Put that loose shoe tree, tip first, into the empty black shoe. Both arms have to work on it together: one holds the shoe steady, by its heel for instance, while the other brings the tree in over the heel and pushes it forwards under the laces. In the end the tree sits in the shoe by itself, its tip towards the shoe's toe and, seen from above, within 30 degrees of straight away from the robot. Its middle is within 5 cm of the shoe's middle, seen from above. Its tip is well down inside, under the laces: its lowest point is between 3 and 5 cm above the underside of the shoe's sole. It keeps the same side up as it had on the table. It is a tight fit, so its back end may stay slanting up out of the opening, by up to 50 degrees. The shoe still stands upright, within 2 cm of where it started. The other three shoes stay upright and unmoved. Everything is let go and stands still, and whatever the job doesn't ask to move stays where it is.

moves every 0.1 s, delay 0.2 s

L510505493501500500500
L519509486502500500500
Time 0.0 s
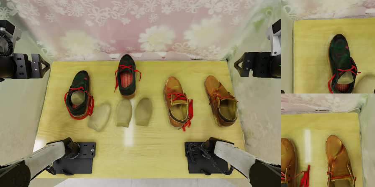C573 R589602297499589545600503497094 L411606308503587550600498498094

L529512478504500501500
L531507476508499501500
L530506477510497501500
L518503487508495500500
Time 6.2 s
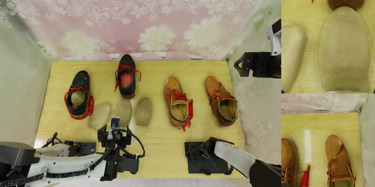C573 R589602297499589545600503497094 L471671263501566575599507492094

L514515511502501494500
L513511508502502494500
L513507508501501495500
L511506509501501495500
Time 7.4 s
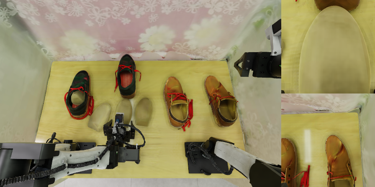C573 R589602297499589545600503497094 L475679270506563577600501491094

L504504502
L504503501
L502503500
L501503499
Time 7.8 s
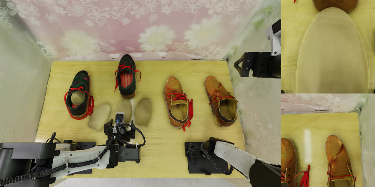C573 R589602297499589545600503497094 L476679270507563577600500491094

L500502499
L499502499
L499502499
L499502499
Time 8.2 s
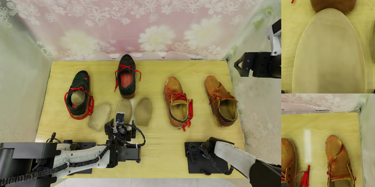C573 R589602297499589545600503497094 L476679271508562578600499490094

L499502499
L499502499
L499502499
L499502499
L499502499
L499502499
L499502499499500501460
L499502499499500501460
L498501499499500501460
L497502498499500501460
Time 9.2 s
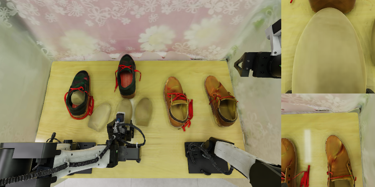C573 R589602297499589545600503497094 L477679271508563578600499490065

L497502498499500501460
L497502498499500501460
L497502498499500501460
L497495497498500501490
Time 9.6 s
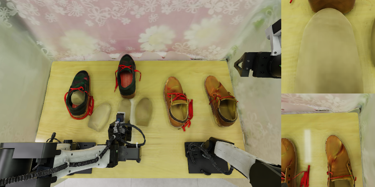C573 R589602297499589545600503497094 L477679271508563577599499490053

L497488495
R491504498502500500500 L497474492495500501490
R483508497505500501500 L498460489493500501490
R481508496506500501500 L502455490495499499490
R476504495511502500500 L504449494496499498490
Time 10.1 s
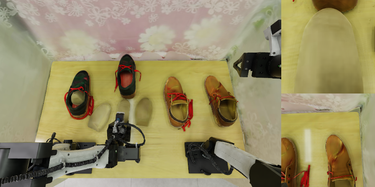C573 R587604297497590544600504498094 L475678269507566575599502490053

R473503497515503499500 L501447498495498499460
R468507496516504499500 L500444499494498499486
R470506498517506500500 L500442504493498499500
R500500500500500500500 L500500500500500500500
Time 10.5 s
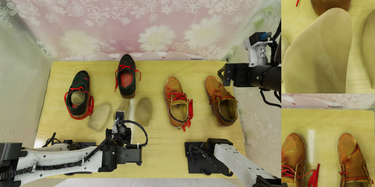C573 R577610293494588548600505504094 L477666267506573568599501490001

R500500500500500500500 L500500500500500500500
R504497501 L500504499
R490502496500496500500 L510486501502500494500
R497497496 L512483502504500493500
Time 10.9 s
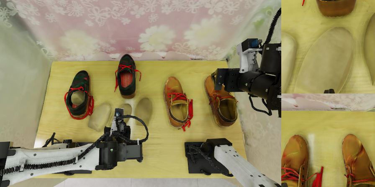C573 R573613292495586550600504503094 L475665267502578563599505491000

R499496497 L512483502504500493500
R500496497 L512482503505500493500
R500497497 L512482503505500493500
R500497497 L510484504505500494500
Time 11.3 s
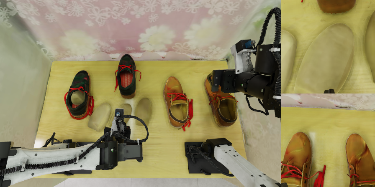C573 R571614292494587550600504506094 L475665266502578562599505491000

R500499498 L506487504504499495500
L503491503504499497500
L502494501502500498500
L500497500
